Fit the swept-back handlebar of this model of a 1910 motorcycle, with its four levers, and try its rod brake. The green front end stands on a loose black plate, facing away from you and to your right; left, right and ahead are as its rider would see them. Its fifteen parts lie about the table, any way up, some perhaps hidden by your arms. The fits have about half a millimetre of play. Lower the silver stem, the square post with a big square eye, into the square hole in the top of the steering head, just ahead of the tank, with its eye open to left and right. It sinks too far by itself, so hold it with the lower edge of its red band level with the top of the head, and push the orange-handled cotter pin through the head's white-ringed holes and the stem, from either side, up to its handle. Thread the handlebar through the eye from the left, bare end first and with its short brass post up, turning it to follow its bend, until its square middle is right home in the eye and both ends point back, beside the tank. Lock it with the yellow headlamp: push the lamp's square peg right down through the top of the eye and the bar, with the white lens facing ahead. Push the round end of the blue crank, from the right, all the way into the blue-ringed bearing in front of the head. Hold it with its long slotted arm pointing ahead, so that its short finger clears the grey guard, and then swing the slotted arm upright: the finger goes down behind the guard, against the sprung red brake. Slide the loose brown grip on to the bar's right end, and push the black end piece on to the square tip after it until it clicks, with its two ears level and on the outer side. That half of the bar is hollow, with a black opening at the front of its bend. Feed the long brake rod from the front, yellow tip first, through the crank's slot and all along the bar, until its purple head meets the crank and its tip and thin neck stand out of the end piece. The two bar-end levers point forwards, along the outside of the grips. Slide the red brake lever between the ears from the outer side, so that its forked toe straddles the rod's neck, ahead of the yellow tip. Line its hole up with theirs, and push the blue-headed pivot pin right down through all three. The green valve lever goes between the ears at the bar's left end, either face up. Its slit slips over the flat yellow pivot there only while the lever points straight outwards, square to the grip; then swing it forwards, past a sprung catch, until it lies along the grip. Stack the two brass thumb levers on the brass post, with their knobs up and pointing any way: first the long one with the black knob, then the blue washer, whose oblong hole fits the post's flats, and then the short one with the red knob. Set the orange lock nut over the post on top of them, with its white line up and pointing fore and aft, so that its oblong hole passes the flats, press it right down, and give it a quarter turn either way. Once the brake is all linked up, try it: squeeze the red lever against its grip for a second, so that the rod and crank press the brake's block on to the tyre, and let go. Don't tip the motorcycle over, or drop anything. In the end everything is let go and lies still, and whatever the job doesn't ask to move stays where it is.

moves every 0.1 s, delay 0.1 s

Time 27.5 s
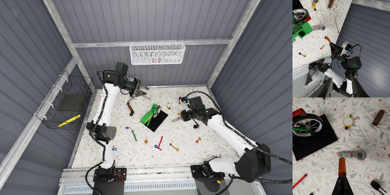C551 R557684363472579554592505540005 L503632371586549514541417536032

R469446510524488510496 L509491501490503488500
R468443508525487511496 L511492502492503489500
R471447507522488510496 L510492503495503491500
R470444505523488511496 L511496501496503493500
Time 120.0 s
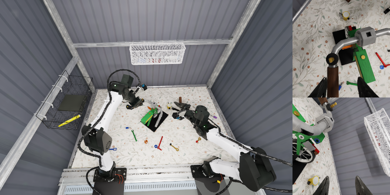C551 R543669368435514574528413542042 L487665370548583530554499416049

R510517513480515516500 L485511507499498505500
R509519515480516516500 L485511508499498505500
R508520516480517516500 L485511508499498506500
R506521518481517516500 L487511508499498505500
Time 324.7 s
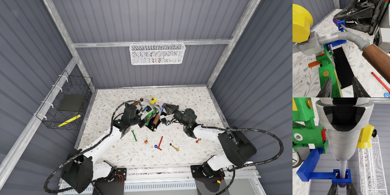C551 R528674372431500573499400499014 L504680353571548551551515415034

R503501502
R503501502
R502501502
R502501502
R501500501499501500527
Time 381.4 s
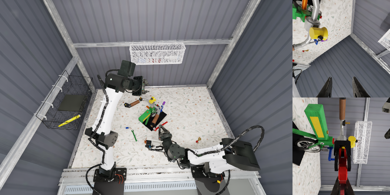C551 R518675334471498596497400497008 L503629372563565542510439579034

R503501494
R503500495
R502500497
hold
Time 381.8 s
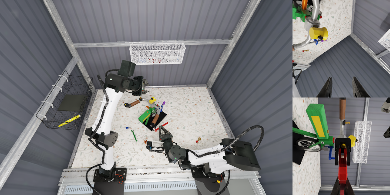C551 R519675333471498596497400497008 L503629372563565542510439579034

hold
hold
hold
hold
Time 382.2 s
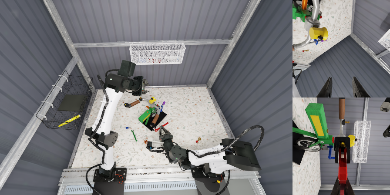C551 R519675332471497596497400496008 L503629372563565542510439579034

L502503502505504504500
L504507504510508509500
L507511506513511513500
L510515507515514515500
L513518508515516517500
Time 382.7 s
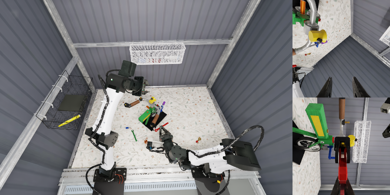C551 R519675332471497596497400496008 L505630372561566543521434572034

L515522511515517518500
L516526513515517519500
L516528511515518520500
L515527509515518519500
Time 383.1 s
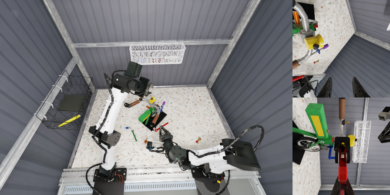C551 R519675332471497596497400496008 L510634372558569543542429557034

L515526510515519519500
L516528511515519520500
L517528512515519520500
L516526510516519520500
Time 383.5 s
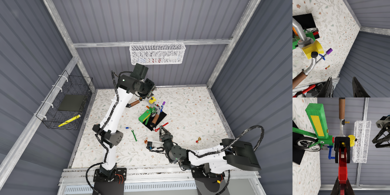C551 R519675332471497596497400496008 L515640372554573542562432538034

L515523508516519519500
L515522508516520519500
L516525509515520519500
L516528510514520520500
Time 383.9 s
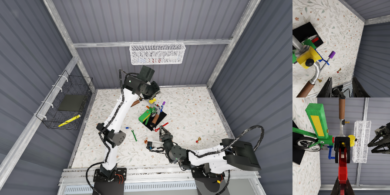C551 R519675332471497596497400496008 L519644371551575542578439515034

L515527509515520520500
L513523508515519520500
L511522507515519520500
L510524508514519521500
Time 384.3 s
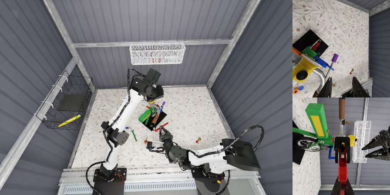C551 R519675332471497596497400496008 L523650371547578542587452493034

L508525508514518522500
L506524508514518522500
L504523506513517522500
L504523506511516521500
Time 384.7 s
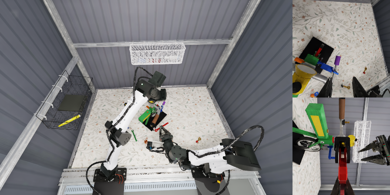C551 R519675332471497596497400496008 L525654370540580544591470472034

L504523507510515520500
L505523508509513517500
L506520508508511515500
L505519509506508511500
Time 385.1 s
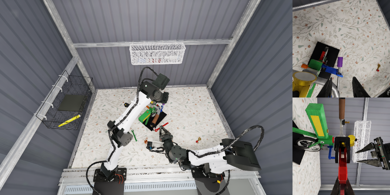C551 R519675332471497596497400496008 L526658370535582545590485458034

L504517509504505509500
L504520509502503507500
L504522509501502507500
L504524508500502506500
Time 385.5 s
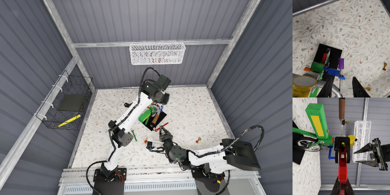C551 R519675332471497596497400496008 L526660371533582547588490454034

L504521507500502506500
L504519506500502505500
L503513506501501504500
L503513506501501504500
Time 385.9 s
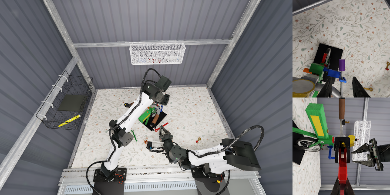C551 R519675332471497596497400496008 L527662371532583546588491454034

L503513505501501504500
L502513505501501504500
L502512504500501504500
L502509504
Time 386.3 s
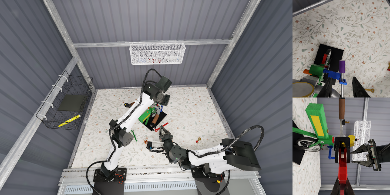C551 R519675332471497596497400496008 L527664372531583546588494453034

L501505503
L500498501
L499492499
L500492499
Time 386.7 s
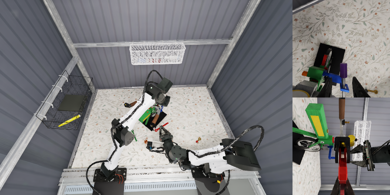C551 R519675332471497596497400496008 L528667373529584545588496452034

L499494499
L499495498
L499498498
L498499498
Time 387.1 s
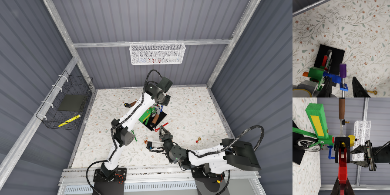C551 R519675332471497596497400496008 L528666373530584546588495452034

L498499498
L499499498
L499499498
L500502503505499504500
L501504509510498507500
L505509508510499508500
L508508507510500507500
L507502507509500504500
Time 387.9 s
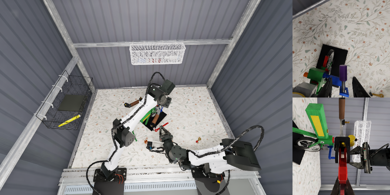C551 R519675332471497596497400496008 L529670373523583550588505452034

L504503509506500502500
L501503511505499501500
L499504512503499500500
L500507511
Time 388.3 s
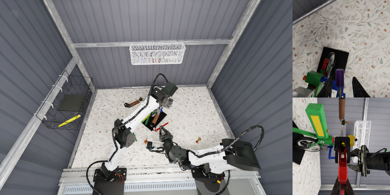C551 R519675332471497596497400496008 L531671374521582553587509452034

L500508510
L500510510
L499510510
L499506510
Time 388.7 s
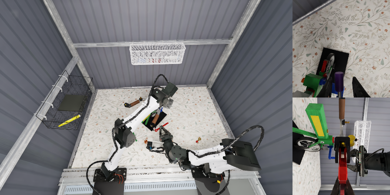C551 R519675332471497596497400496008 L531673374522582554587509451034

L498505509
L498506508
L498506507
L498505507
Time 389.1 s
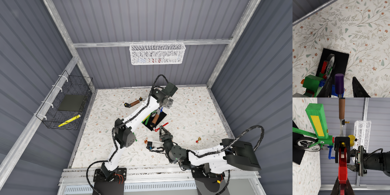C551 R519675332471497596497400496008 L531673375522581554587509451034

L498503506
L499502504
L500502502
L500502500
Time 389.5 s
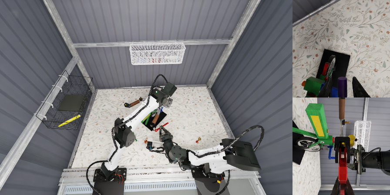C551 R519675332471497596497400496008 L531673377522581555587509452034

hold
hold
hold
hold
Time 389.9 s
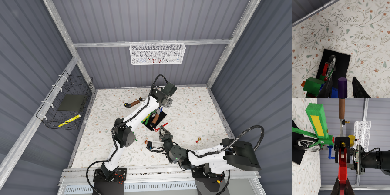C551 R519675332471497596497400496008 L531674377521581555587509452034

hold
L500500500500500501467
L500500500500500501467
L501500500500500500486
L501500500500500500487
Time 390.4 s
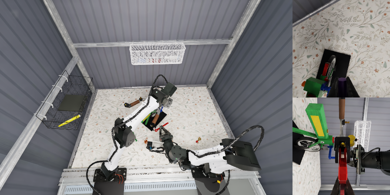C551 R519675332471497596497400496008 L530674377521581555587509452014

L501500500500500500487
L501500500500500500487
hold
hold
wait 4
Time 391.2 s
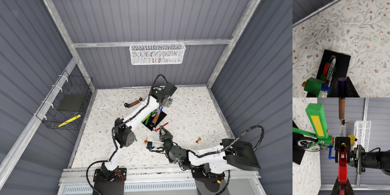C551 R519675332471497596497400496008 L531673377521581555587509452014

L500501497500500500509
L500500494501501499500
L499500492
L497498491
L495496489
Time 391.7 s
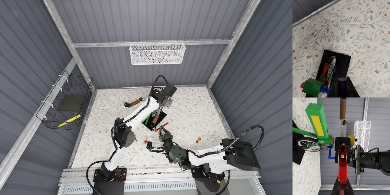C551 R519675332471497596497400496008 L531675377521580556588510453014

L494497487
L493497484
L492498483498501501500
L493498484
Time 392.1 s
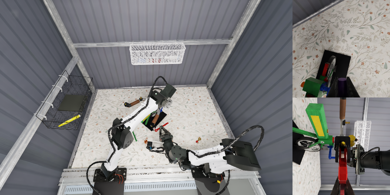C551 R519675332471497596497400496008 L530674376522579557587510452015

L494498486497500501500
L494498487497500501500
L494498487497500501500
L494498487497501501500
L494498487497501501500
L495498488497500501500
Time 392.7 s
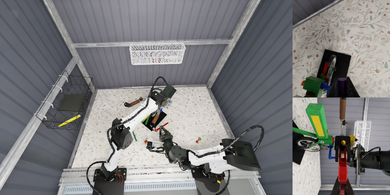C551 R519675332471497596497400496008 L530675375522579557587510452015

L496498490
L498498494
L499498496
L499498496
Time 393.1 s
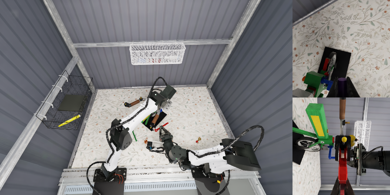C551 R519675332471497596497400496008 L529674373521580556587511452015

L499498497
L499498497
L499498497
L499499497
hold
L502501501
